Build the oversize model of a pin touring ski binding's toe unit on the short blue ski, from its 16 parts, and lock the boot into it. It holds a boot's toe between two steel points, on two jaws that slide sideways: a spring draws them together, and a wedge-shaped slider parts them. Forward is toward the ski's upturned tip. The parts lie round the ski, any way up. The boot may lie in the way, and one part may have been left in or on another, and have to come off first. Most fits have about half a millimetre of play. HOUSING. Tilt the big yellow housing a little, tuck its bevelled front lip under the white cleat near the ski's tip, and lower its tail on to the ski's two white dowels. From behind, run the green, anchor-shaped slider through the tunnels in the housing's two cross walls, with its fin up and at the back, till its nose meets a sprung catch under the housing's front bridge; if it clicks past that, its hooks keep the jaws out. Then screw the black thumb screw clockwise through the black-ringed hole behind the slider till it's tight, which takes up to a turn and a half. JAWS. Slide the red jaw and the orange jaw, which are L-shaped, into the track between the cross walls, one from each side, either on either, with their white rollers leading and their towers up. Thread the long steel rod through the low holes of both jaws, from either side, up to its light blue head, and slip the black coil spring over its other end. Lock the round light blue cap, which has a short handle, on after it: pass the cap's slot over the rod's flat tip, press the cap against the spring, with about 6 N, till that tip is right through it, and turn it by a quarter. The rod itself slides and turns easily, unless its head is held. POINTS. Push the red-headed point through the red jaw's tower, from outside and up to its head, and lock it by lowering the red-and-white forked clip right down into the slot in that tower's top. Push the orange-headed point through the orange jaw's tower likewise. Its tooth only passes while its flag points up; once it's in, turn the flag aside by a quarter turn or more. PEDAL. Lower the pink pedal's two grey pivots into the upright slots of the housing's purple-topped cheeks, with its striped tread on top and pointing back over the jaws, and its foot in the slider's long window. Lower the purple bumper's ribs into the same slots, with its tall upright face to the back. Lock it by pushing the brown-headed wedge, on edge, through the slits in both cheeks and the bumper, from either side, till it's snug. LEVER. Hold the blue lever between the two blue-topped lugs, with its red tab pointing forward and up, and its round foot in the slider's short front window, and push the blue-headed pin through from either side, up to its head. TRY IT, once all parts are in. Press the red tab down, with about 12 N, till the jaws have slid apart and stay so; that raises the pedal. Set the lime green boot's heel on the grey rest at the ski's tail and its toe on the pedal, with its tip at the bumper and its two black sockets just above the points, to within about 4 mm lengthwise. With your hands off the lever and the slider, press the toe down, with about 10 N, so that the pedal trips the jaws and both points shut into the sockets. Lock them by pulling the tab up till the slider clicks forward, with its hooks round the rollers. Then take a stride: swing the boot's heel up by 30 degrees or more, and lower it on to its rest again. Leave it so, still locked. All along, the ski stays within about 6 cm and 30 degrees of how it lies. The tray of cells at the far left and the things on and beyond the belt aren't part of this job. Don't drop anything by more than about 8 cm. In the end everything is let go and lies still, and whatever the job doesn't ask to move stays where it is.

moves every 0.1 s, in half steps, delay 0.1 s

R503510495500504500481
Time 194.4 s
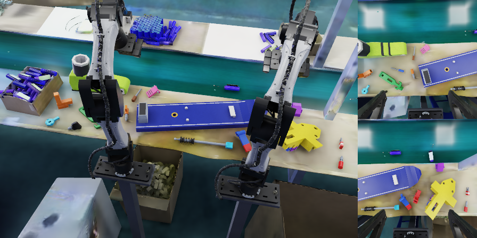C548 R586669450508588546598501481089 L457667475509588547598501479093

R507520493498508500481
R516540483498518500490
R523546476500526500500
R535564466502538500500
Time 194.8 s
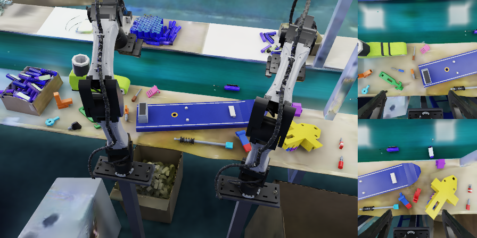C548 R588677447509591541596502473075 L457667475509588547598501479093

R543576465504546499500
R553598460504556497500
R559608461504562497500
R563608462503564495500
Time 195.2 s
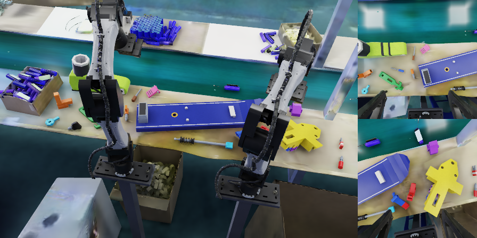C548 R592694439516593534588502452075 L457667475509588547598501479093

R566600466505564495500
R561586473507558493500
R557576475507554493500
R550558484507544491500
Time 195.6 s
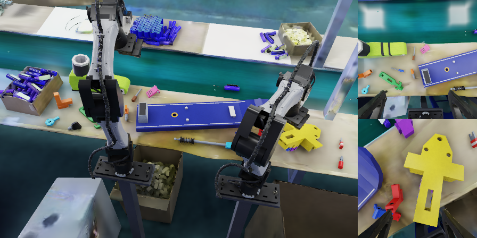C548 R599713431524594524570501429075 L457667475509588547598501479093

R547548489507538491500
R538536500507526491500
R531530505505518493500
R521516507505512495500
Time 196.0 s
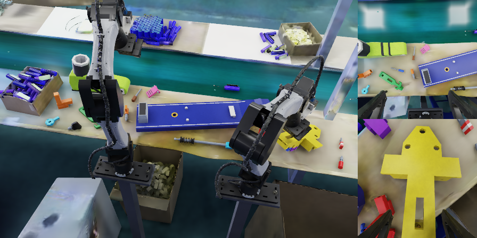C548 R604721429529593521559500420075 L457667475509588547598501479093

R515504506503508495500
R510500502501506496500
R508500499
R506500497
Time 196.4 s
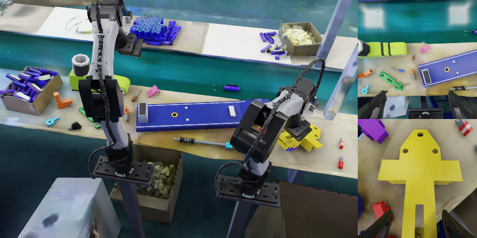C548 R605722430530593522558501418075 L457667475509588547598501479093

R506500497
R504500497
hold
hold
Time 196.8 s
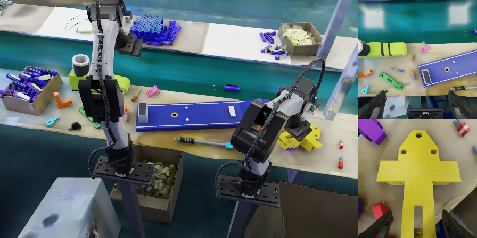C548 R606722430531592522557500418075 L457667475509588547598501479093

hold
hold
R504506501502500500500
R506510501
R508516501504498499500
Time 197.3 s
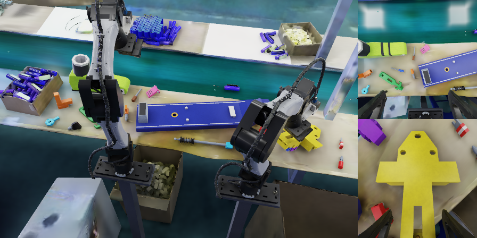C548 R607722430532592522556500417075 L457667475509588547598501479093

R509518503506498499500
R509524509506496499500
R510528515504494499500
R511530519504494501500
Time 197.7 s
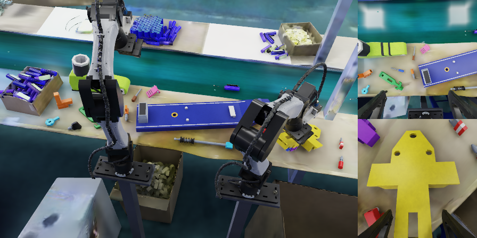C548 R609727430533592521554500416075 L457667475509588547598501479093

R511528519504494501500
R509522517504494499500
R506516515506494499500
R504510514504494499500
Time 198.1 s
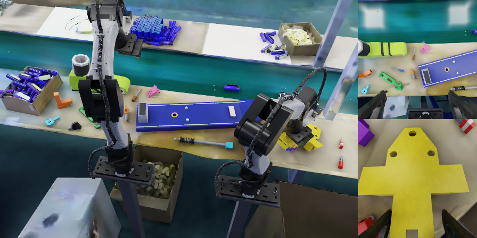C548 R610730431533592521554500416075 L457667475509588547598501479093

R502508512504494501500
R499506508502494502500
R497504507502494502500
R495502505502494502500
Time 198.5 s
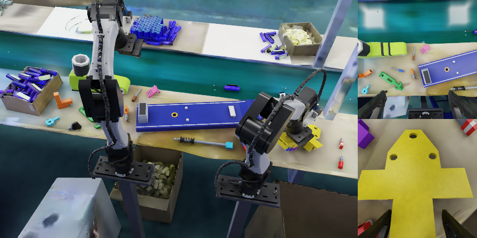C548 R611731432534591522555500416075 L457667475509588547598501479093

R495504505502494502500
R494504503502494502500
R494502503503494504500
R494500503
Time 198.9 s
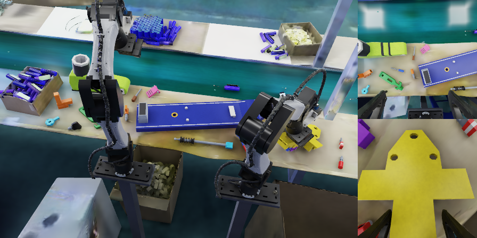C548 R611731432533591523556501417075 L457667475509588547598501479093

R497498505
R497498505
hold
hold
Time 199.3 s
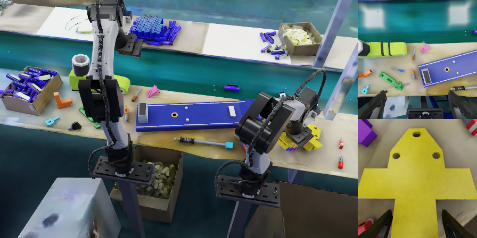C548 R610731432532592524557502418075 L457667475509588547598501479093

hold
R500498500500502498460
R502498500500502498460
R502498498500502498460
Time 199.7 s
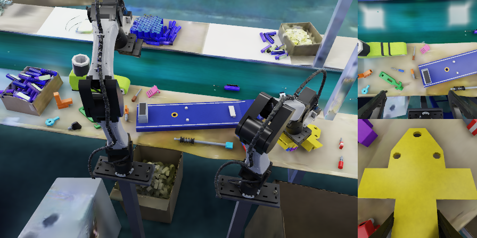C548 R610731432532592525557502418052 L457667475509588547598501479093

R502498498500502498460
R502498498500502498460
R502498498500502498460
hold
